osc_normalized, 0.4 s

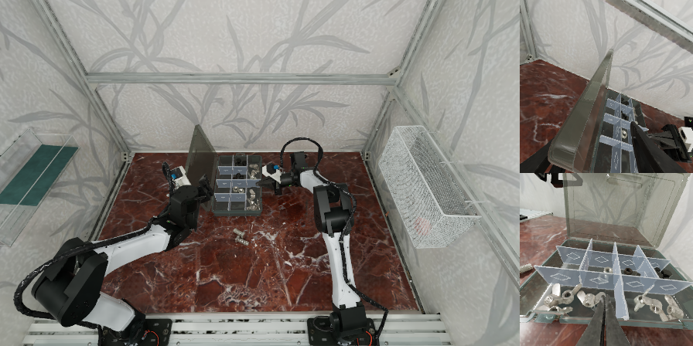R 509 -58 62, 2 97 -26, 99 2 14, 0. L 420 157 195, 97 6 -23, 14 -92 38, 69. Camera -118 -62 888, 64 0 -77, 0 -100 0

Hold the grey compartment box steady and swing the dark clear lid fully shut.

[0.000, 0.000, 0.000, 0.000, 0.000, 0.000, 1.00, 0.002, -0.370, 0.020, 0.240, 0.069, -0.052, -0.55]
